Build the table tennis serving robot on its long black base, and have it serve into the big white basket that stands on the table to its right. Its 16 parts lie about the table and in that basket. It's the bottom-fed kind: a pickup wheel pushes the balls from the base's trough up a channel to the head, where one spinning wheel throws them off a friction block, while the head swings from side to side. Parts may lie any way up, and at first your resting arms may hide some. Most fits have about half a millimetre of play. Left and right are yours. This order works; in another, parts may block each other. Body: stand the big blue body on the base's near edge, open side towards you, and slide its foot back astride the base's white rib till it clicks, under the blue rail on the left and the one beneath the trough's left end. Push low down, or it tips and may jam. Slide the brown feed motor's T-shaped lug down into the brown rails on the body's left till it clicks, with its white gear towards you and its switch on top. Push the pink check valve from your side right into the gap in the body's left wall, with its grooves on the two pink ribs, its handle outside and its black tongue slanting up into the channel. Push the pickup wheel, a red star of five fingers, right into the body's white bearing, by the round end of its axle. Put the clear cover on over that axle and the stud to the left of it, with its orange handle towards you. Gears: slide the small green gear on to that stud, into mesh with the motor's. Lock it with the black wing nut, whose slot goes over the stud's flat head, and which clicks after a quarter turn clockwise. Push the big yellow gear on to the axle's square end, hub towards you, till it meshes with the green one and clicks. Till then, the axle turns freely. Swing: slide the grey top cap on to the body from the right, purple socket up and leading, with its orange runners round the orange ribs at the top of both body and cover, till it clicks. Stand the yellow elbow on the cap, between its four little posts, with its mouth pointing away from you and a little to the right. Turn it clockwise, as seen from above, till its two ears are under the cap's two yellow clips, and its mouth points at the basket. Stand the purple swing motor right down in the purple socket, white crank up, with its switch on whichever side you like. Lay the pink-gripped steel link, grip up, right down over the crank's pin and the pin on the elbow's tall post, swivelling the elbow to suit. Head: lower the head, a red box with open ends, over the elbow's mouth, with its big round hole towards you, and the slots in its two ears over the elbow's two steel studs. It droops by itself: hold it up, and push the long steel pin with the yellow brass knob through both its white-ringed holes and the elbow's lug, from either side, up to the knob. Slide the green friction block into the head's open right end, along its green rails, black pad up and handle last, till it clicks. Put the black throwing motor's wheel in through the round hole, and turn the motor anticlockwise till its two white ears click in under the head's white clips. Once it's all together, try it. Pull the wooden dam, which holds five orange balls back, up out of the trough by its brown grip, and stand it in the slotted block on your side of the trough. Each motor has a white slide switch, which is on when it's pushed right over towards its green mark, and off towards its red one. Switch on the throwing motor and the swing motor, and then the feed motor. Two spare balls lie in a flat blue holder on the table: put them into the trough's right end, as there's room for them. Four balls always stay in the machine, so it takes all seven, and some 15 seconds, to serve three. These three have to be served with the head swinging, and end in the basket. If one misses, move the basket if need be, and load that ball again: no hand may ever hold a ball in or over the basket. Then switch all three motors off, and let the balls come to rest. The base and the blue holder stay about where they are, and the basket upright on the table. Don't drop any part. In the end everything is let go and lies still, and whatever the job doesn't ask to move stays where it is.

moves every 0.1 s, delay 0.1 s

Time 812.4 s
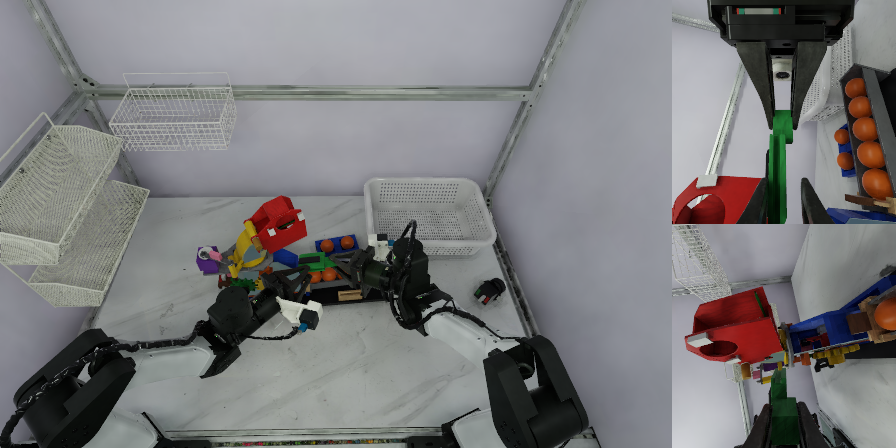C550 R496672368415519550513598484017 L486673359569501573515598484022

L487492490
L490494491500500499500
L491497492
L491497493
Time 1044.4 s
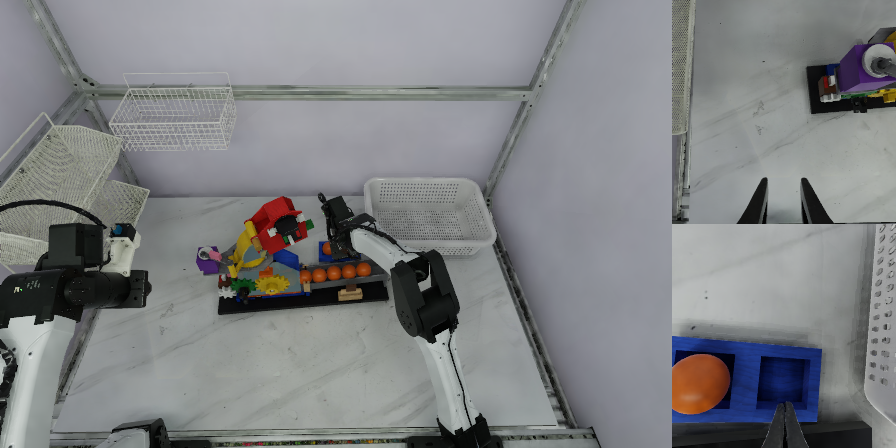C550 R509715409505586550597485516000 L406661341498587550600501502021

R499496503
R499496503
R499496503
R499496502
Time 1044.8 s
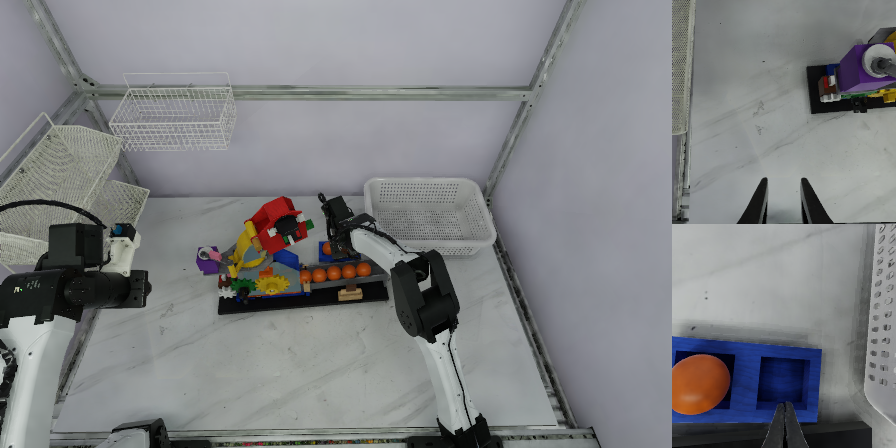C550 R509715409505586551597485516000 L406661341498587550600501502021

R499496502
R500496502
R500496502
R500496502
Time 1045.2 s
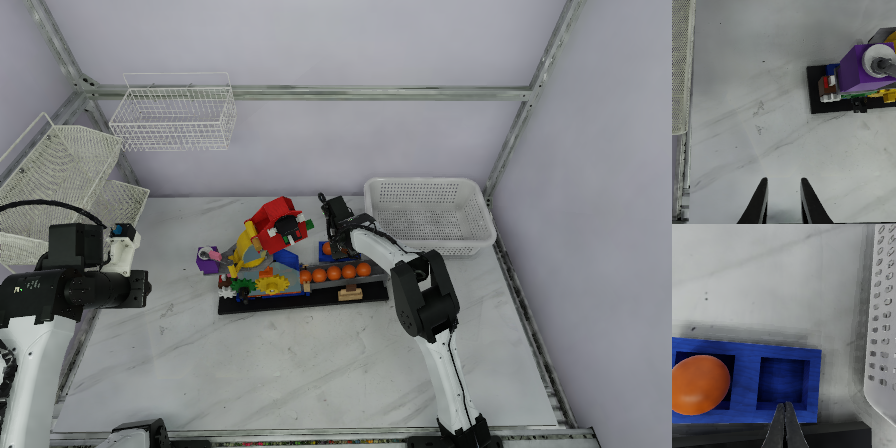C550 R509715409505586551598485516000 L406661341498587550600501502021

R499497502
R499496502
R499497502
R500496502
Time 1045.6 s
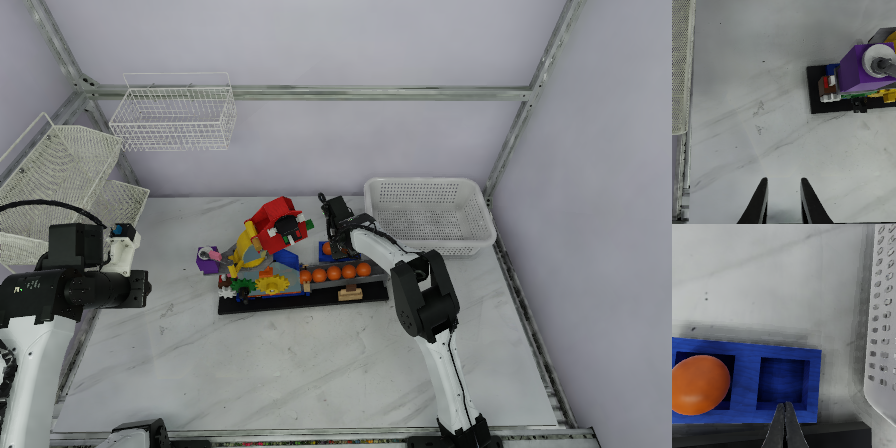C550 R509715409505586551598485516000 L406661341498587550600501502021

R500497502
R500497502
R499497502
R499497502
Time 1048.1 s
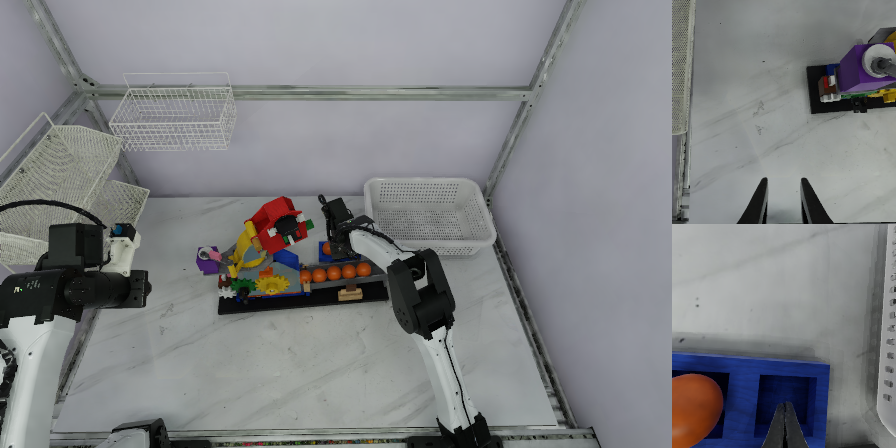C550 R509719412505586551597484516000 L406661341498587550600501502021

R500504504
R500502503
R500501502
hold
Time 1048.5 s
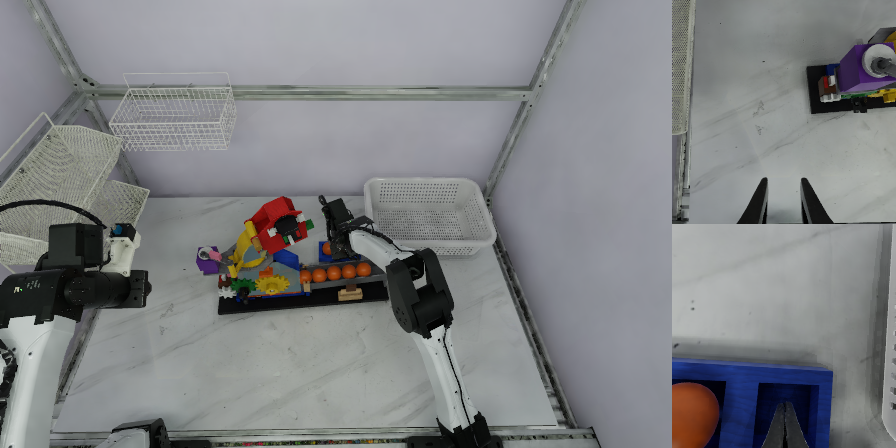C550 R509720412505586552597484516000 L406661341498587550600501502021

hold
hold
hold
R498501503
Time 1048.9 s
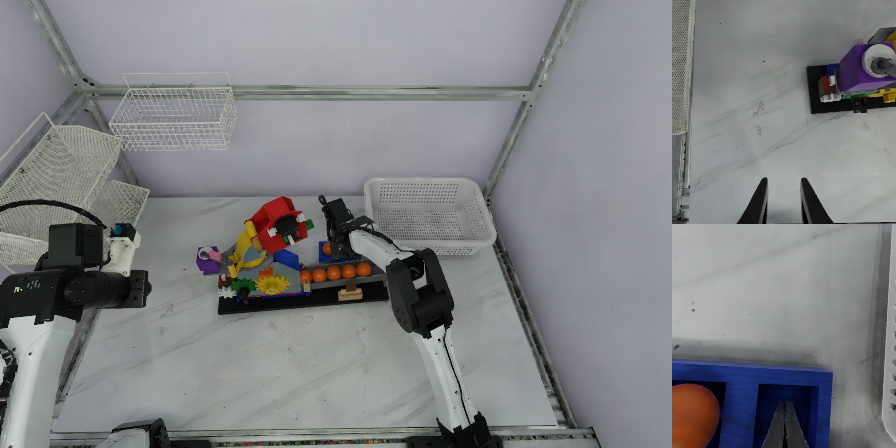C550 R509720413505585552597485516000 L406661341498587550600501502021

R495501506
R492501507
R492502505
R493503502
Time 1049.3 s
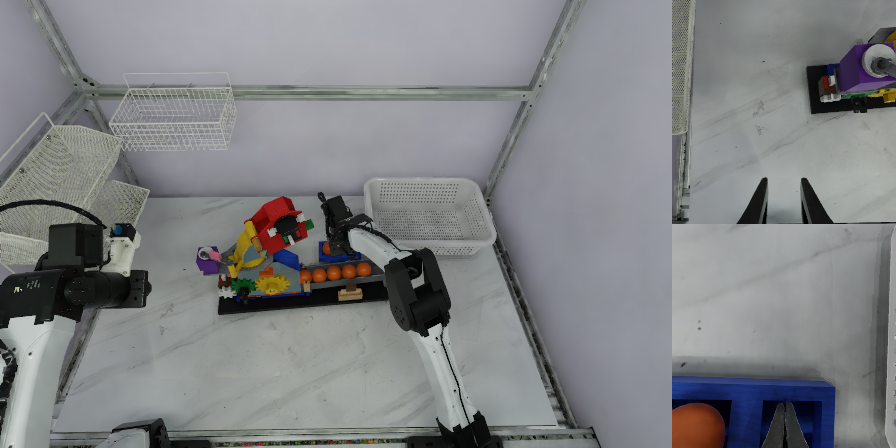C550 R507719416504584554598485516000 L406661341498587550600501502021

R493504501
R494505500497500499500
R495507499497500498500
R495508496496500498500
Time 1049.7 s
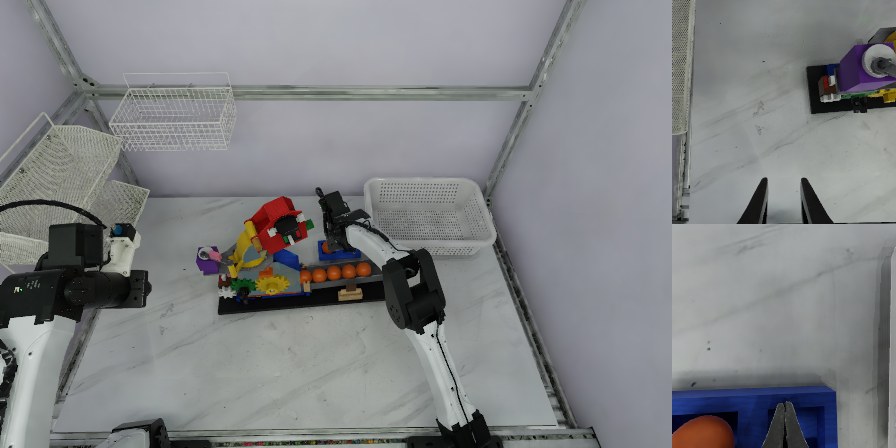C550 R505718420504584555598486516000 L406661341498587550600501502021

R494508496496500498500
R493508496496500498500
R494509495496500499500
R495509493496500499500
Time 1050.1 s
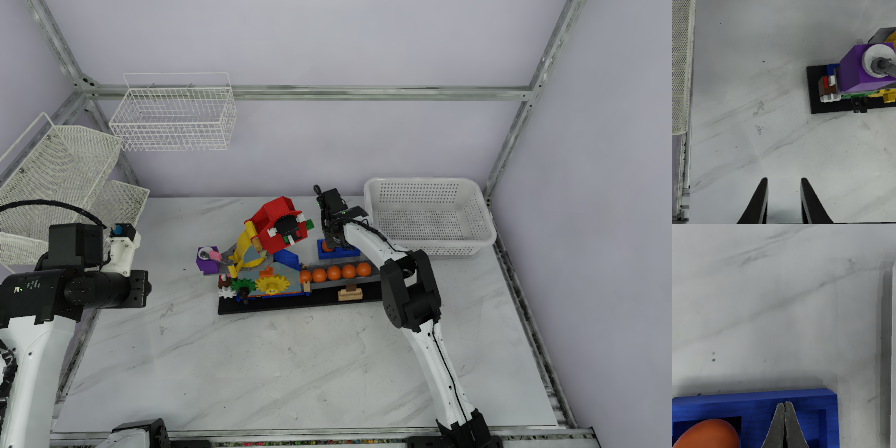C550 R504718422504583555598485516000 L406661341498587550600501502021

R497510491496500499500
R498510490496500499500
R497509490496500499500
R497510491496500499500
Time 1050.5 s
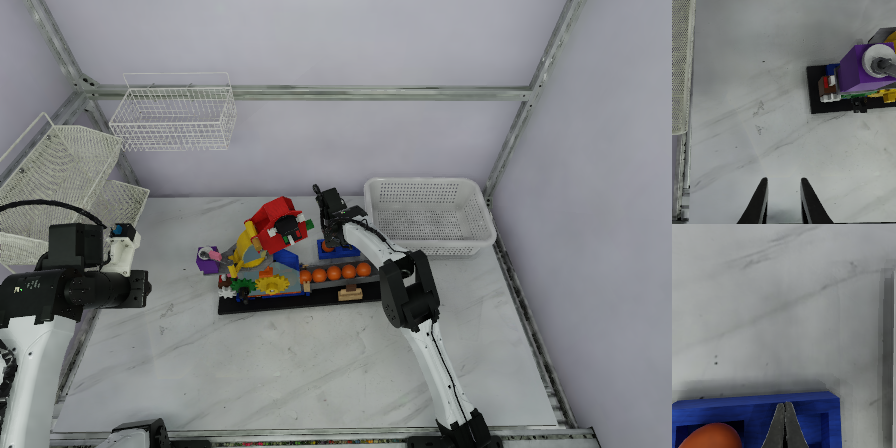C550 R504718422504583555598485516000 L406661341498587550600501502021

R498510491496500499500
R497509491496500499500
R498510490496500499500
R497509490496500499500
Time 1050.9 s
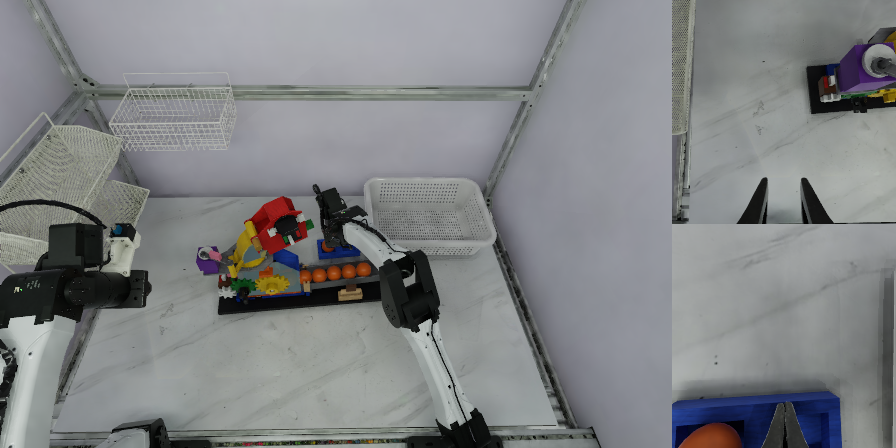C550 R504718422504583555598485516000 L406661341498587550600501502021

R497509491496500499500
R498510490496500499500
R498509491496500499500
R498509491496500499500
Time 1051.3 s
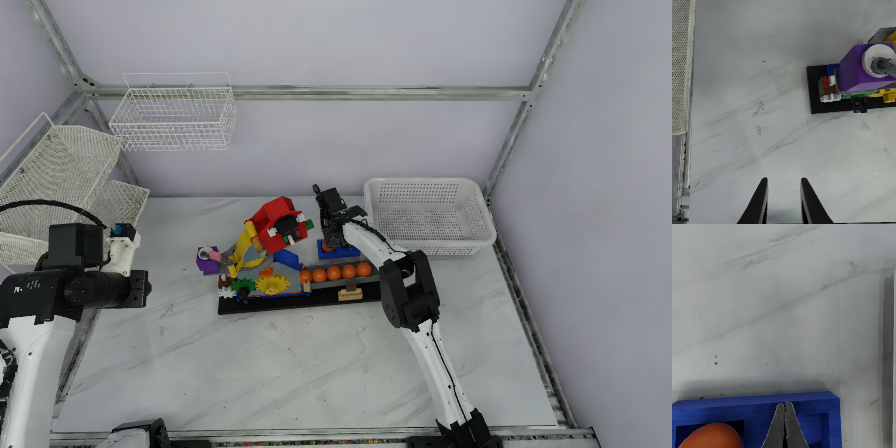C550 R504718422504583555598485516000 L406661341498587550600501502021

R498509491496500499500
R497509490496500499500
R497509490496500499500
R498510491496500499500
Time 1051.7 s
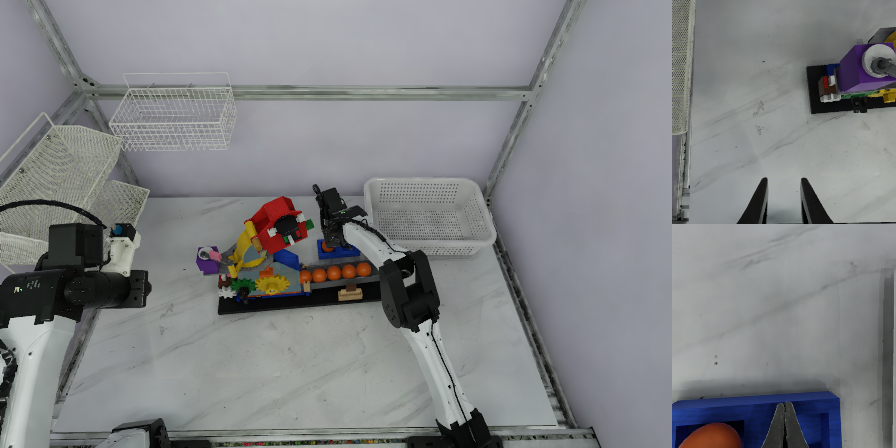C550 R504718422504583555598485516000 L406661341498587550600501502021

R498509491496500499500
R498509491496500499500
R498509491496500499500
R498509491496500499500
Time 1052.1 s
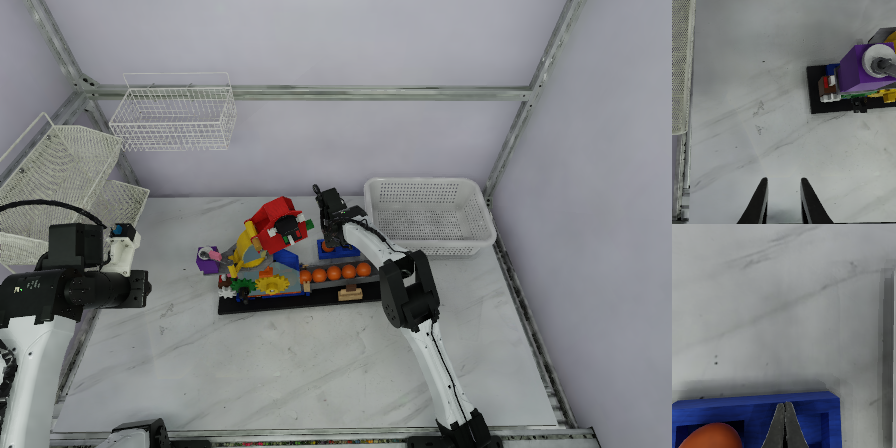C550 R504718422504583555598485516000 L406661341498587550600501502021

R498509491496500499500
R498509491496500499500
R498509491496500499500
R498509492496500500500
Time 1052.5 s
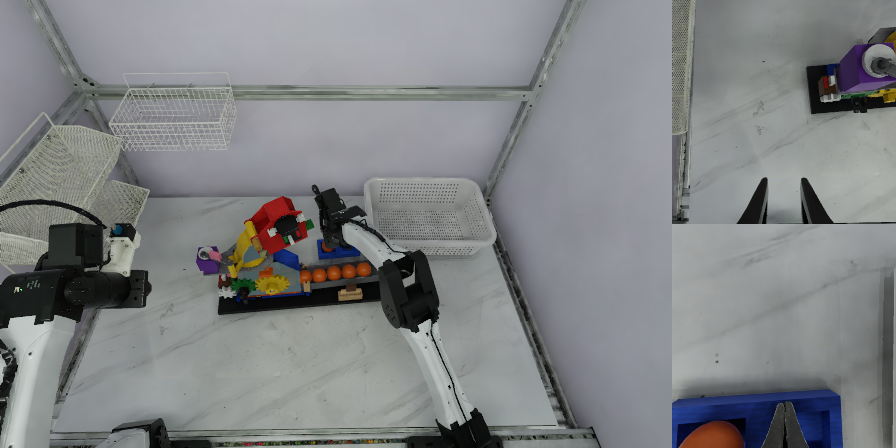C550 R504718422505583555598484515000 L406661341498587550600501502021

R499509494496500500500
R499509494496499500500
R499509494497499500500
R500509494497499500500
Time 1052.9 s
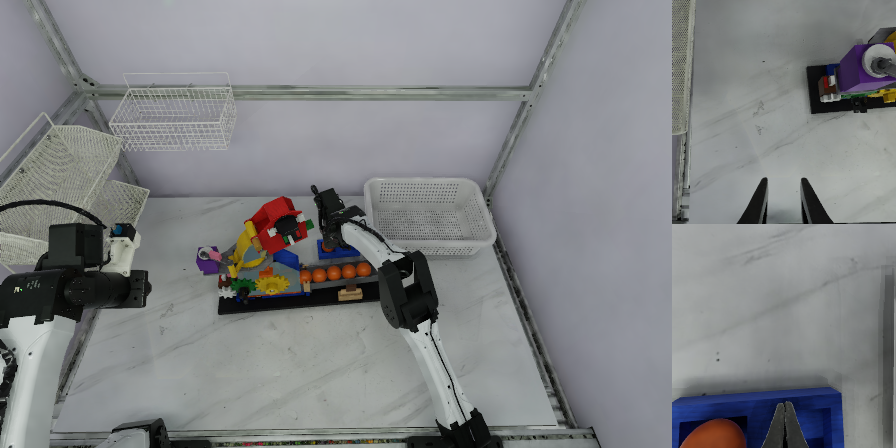C550 R503718421505584554598484515000 L406661341498587550600501502021

R500509494497499500500
R499509494497499500500
R499509494497499500500
R500509494497499500500
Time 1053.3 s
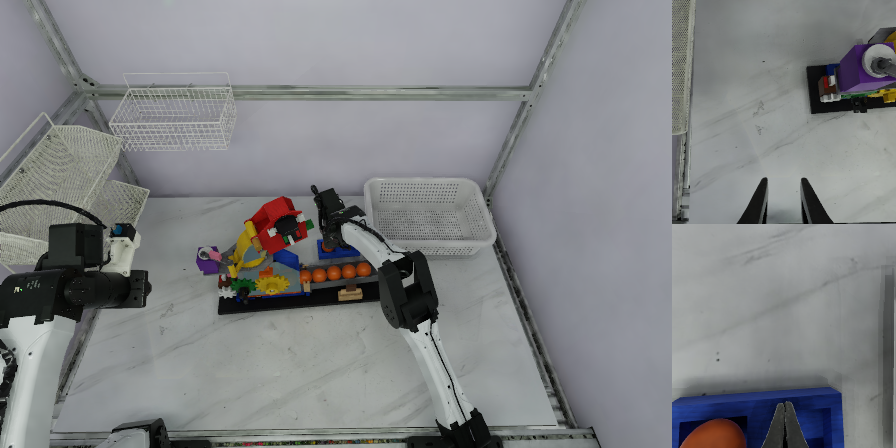C550 R503718421505584554598484515000 L406661341498587550600501502021

R499509494497499500500
R499509494497499500500
R499509494497499500500
R499509494497499500500
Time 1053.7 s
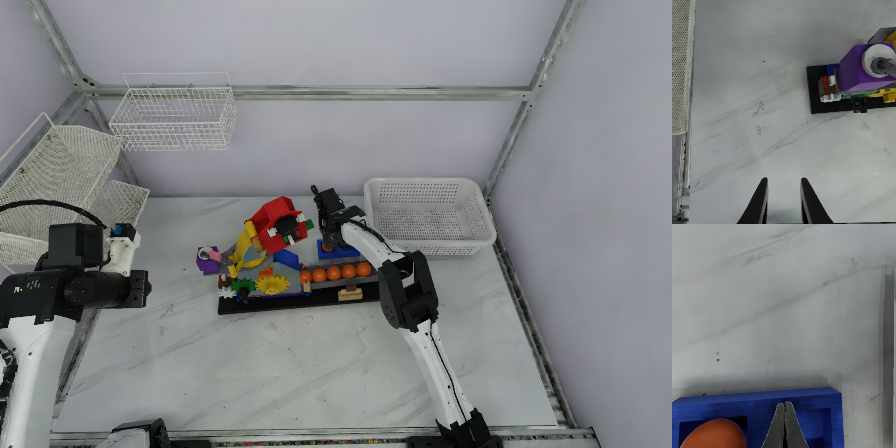C550 R503718421505584554598484515000 L406661341498587550600501502021

R500509494497499500500
R500509494497499500500
R501508495497499500500
R500508495497499500500
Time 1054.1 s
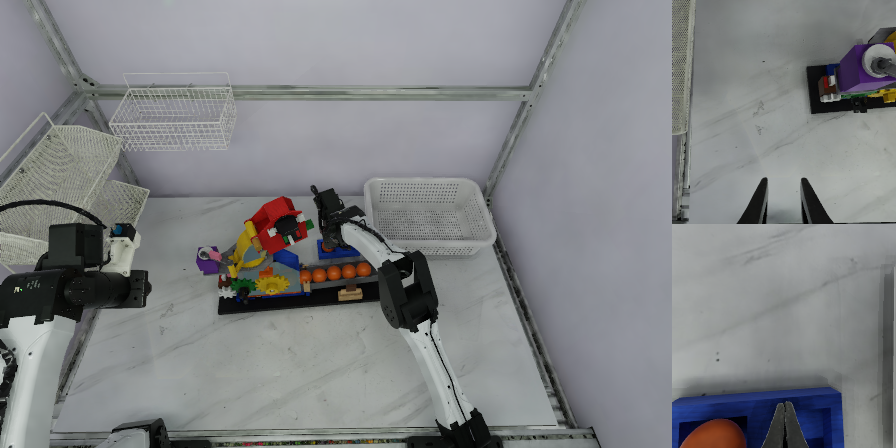C550 R503718421506584555598484515000 L406661341498587550600501502021

R500508495497499500500
R502501493
R503494491498499500500
R503487487
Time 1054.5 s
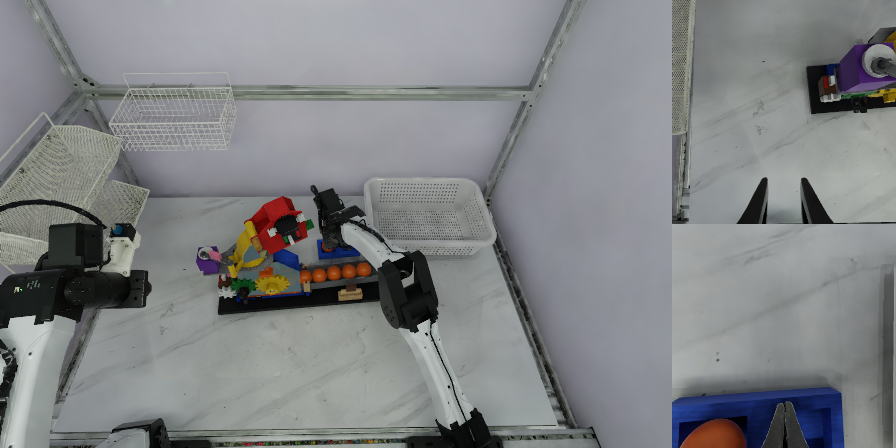C550 R503718421506584555598484515000 L406661341498587550600501502021

R503480484
R501474484
R500465489501500501500
R499459498505501503500
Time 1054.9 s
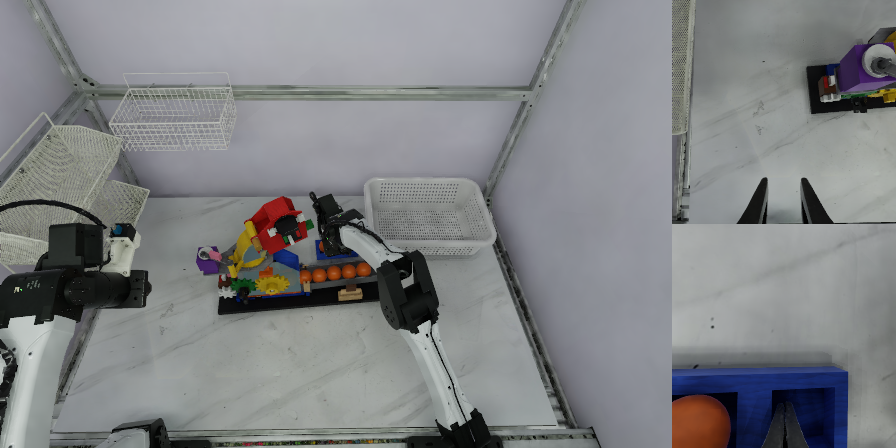C550 R504722414507588547597482518000 L406661341498587550600501502021

R500459503506501503500
R501460507508501504500
R501461509508501504500
R501461510508501504500
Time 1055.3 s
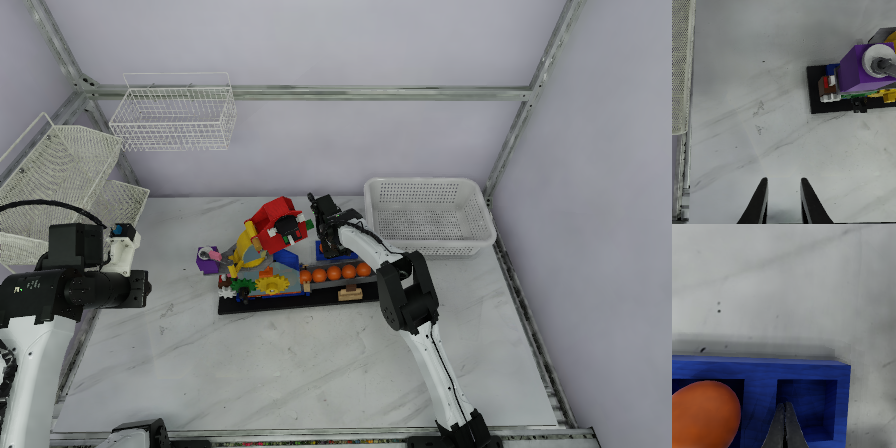C550 R503721413507589545597482519000 L406661341498587550600501502021

R501462510509502504500
R501461510509502504500
R501461510509501504500
R501461510509501504500
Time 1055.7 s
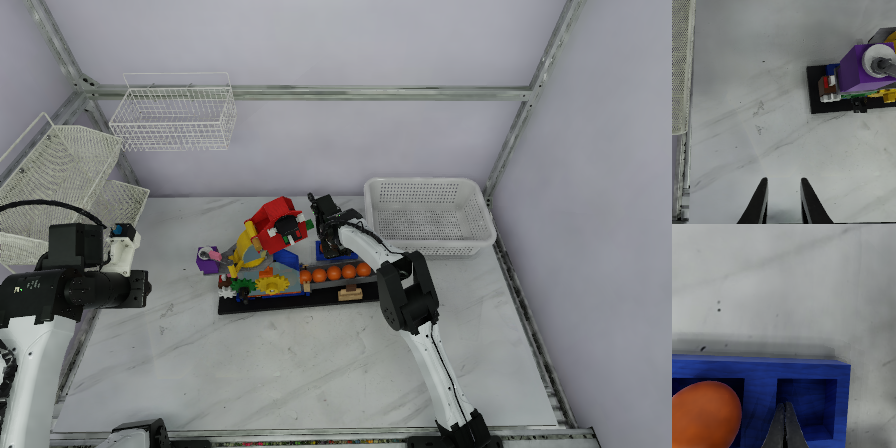C550 R503721413507589545597483518000 L406661341498587550600501502021

R501462510509501504500
R501462511509501504500
R501462511509501504500
R501462512509501504500
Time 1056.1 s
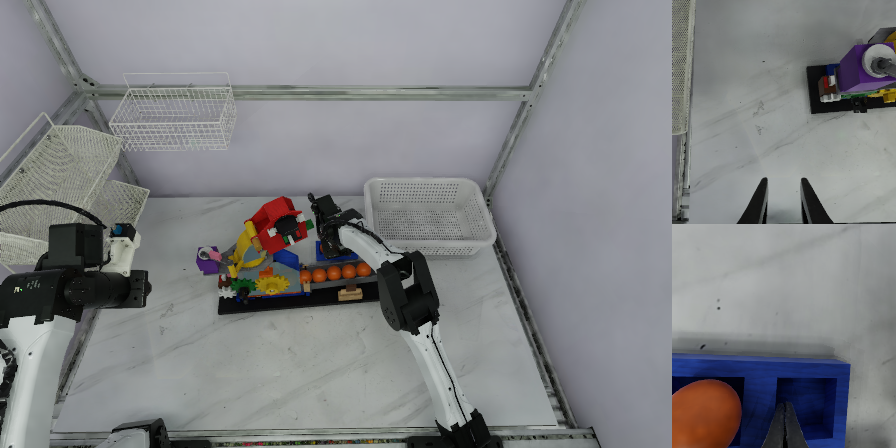C550 R504721412507589545597483519000 L406661341498587550600501502021

R500500500500500500500
hold
hold
hold
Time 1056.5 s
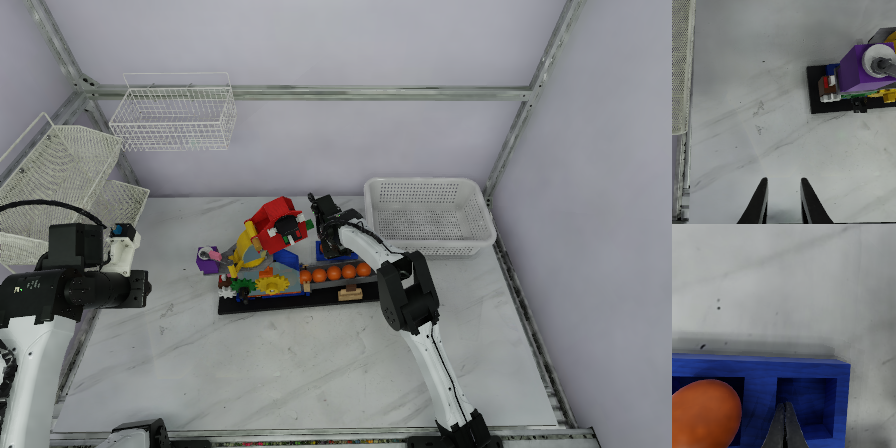C550 R503721412507589545597483519000 L406661341498587550600501502021

hold
hold
hold
hold
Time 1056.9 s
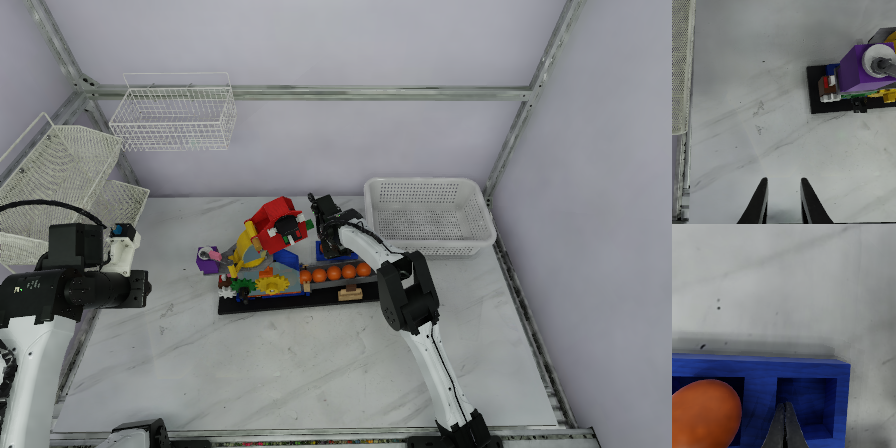C550 R503721412507589545597483519000 L406661341498587550600501502021

hold
hold
hold
hold
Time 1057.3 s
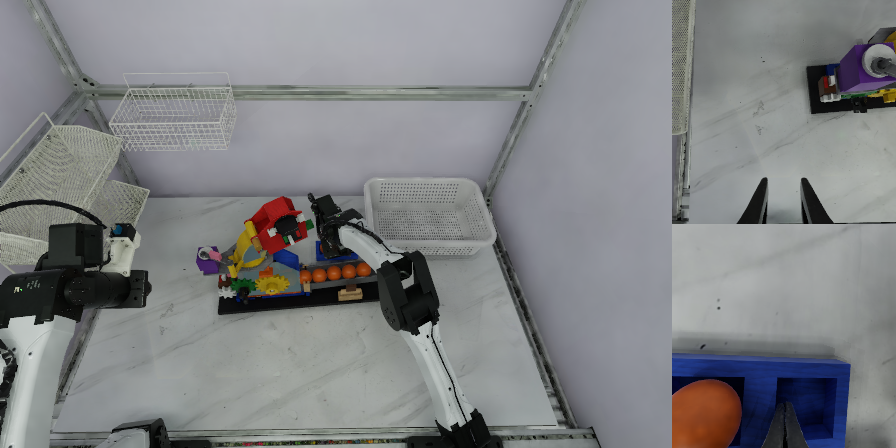C550 R503721412507589545597483519000 L406661341498587550600501502021

hold
hold
hold
hold
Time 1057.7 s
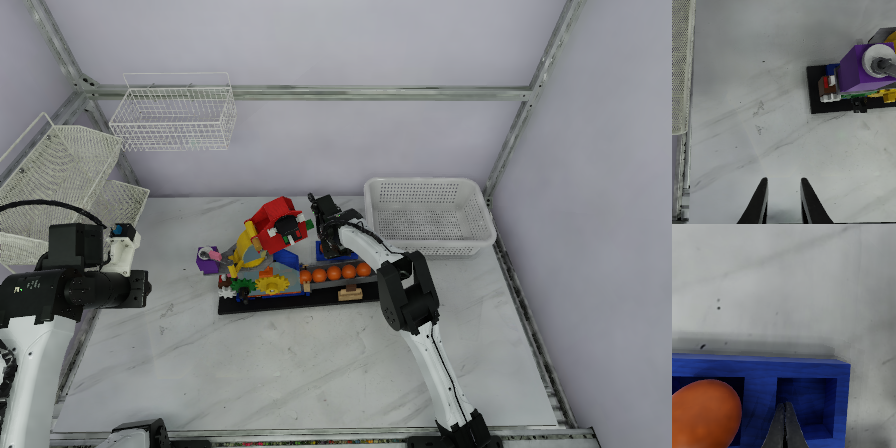C550 R503721412507589545597483519000 L406661341498587550600501502021

hold
hold
hold
hold
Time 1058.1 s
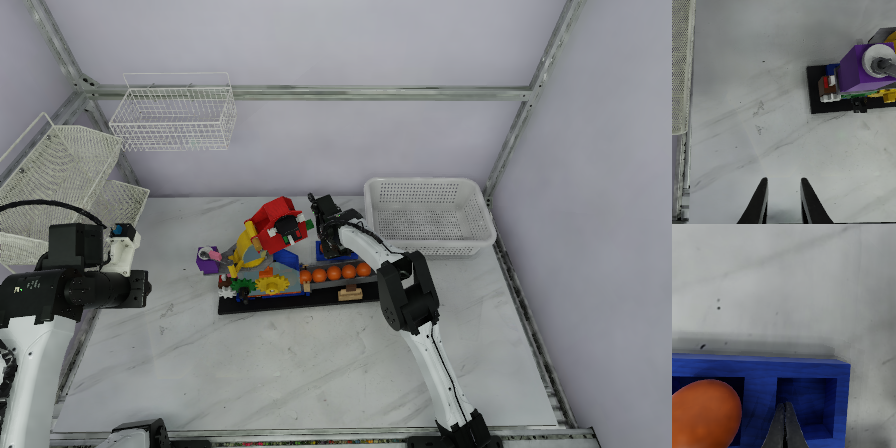C550 R503721412507589545597483519000 L406661341498587550600501502021

hold
hold
hold
hold
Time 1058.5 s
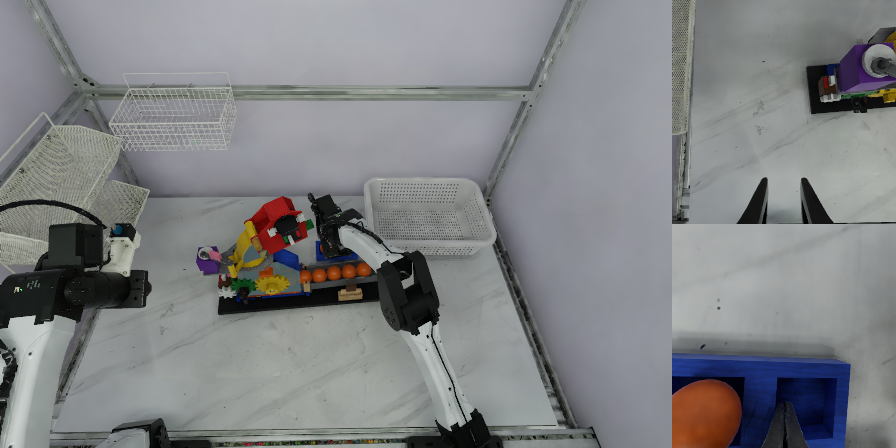C550 R503721412507589545597483519000 L406661341498587550600501502021

hold
hold
hold
hold
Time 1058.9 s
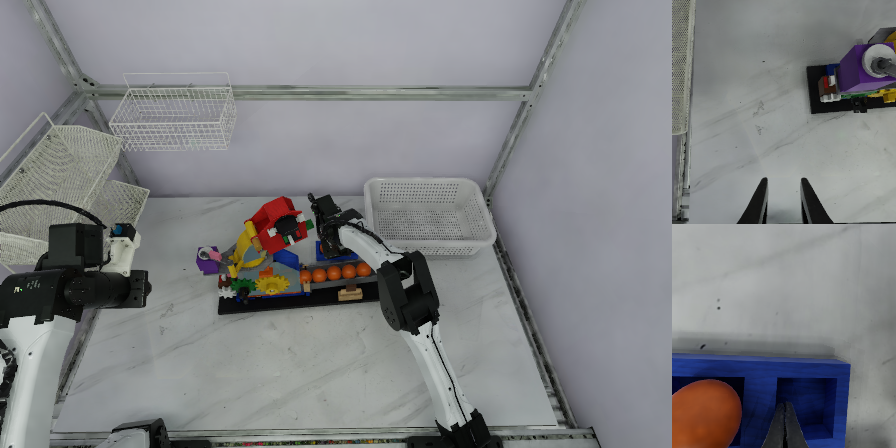C550 R504721412507589545597483519000 L406661341498587550600501502021

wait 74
R500492503501500500500
R501485505502500501500
R502484502501500500500
R503484500
R502484501
R502485502
R502488502
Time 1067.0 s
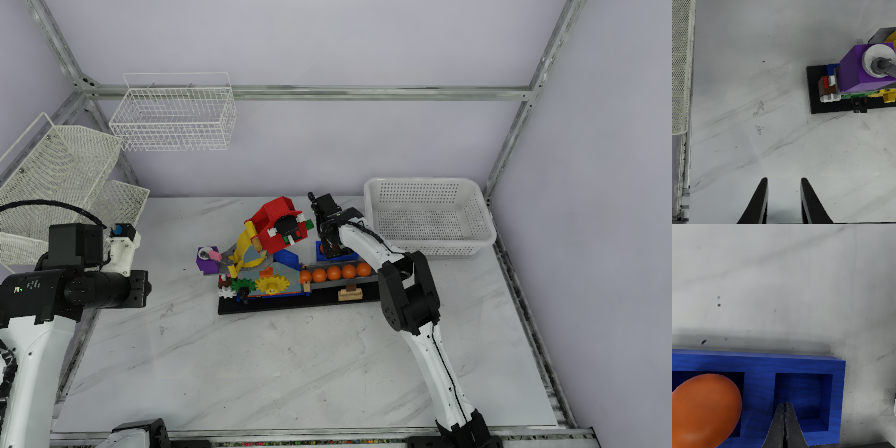C550 R504719412507589545597483519000 L406661341498587550600501502021

R502491502
R502493502
R502493502
R502493502
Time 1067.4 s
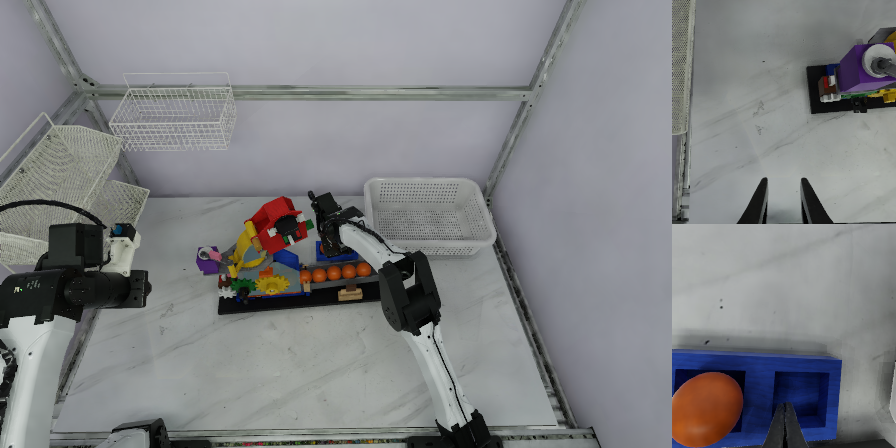C550 R504719412507589545597483519000 L406661341498587550600501502021

R502493502
R502493502
R502493502
R502493502
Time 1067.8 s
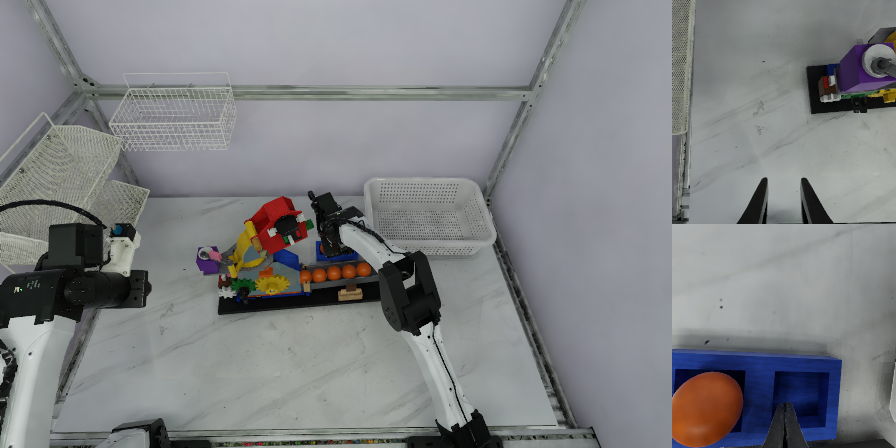C550 R504719412507589545597483519000 L406661341498587550600501502021

R502493502
R502493502
R502493502
R502493502
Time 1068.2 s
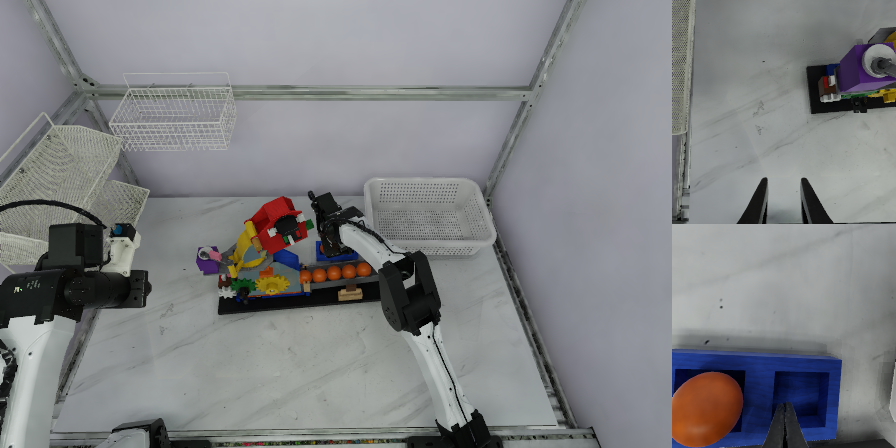C550 R504719412507589545597483519000 L406661341498587550600501502021

R502493502
R501493502
R500494502
R500496502
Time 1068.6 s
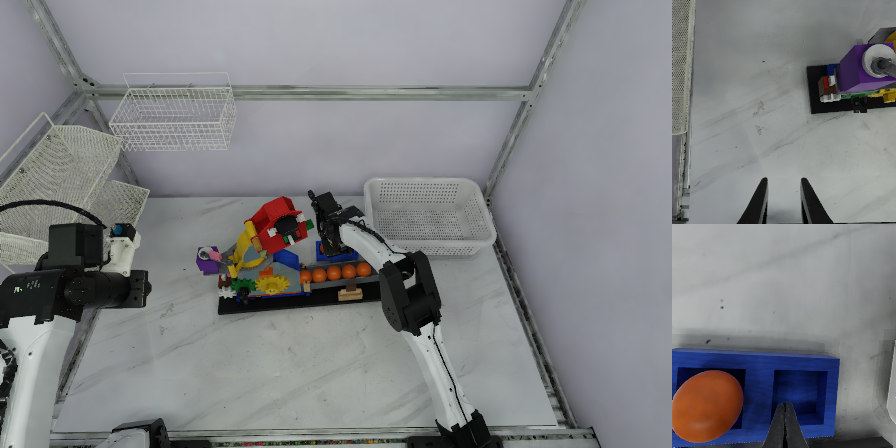C550 R504718412507589545597483519000 L406661341498587550600501502021

R500497502
R500497502
R499496502
R499497502
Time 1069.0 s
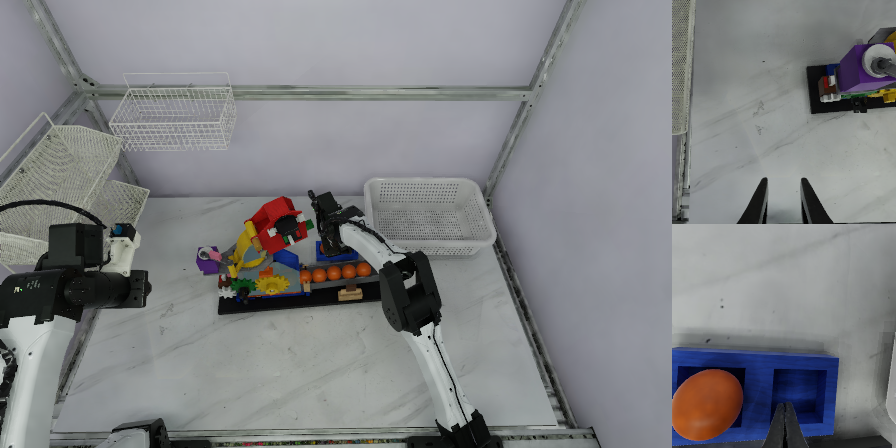C550 R504718412507589545597483519000 L406661341498587550600501502021

R500497502
R500497502
R500496502
R500497502
